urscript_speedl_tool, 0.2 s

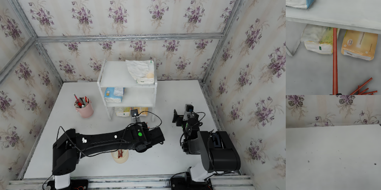R 238 749 500, 1 19 98, 100 4 -2, 93. L -45 694 390, -21 49 84, 97 2 22, 2. Camera 875, 0 77 64, 100 0 0

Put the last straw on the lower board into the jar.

speedl(in_tool([0.000, 0.000, 0.000, 0.00, 0.00, 0.00]), a=5) # right
rq_move(0) # right
speedl(in_tool([-0.057, -0.029, -0.166, -0.12, -1.13, -0.25]), a=5) # left
rq_move(255) # left
